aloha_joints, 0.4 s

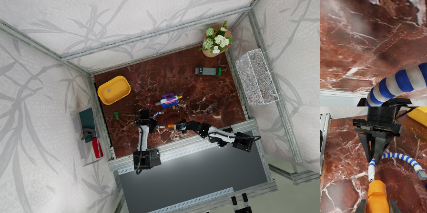R joints 55 82 31 23 -18 -10, 180 45 130, 23 87 -45, 97 -25 1, 25. L joints -15 95 54 -57 28 -60, 208 169 59, -24 -41 -88, 75 -66 10, 15. Camera 285 116 1378, 5 -1 -100, -27 -96 0
[-0.261, 1.663, 0.944, -0.995, 0.482, -1.047, 0.16, 0.966, 1.423, 0.542, 0.394, -0.308, -0.175, 0.27]

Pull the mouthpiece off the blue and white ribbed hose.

[-0.263, 1.664, 0.951, -0.997, 0.477, -1.045, 0.00, 0.963, 1.398, 0.540, 0.386, -0.316, -0.186, 0.15]
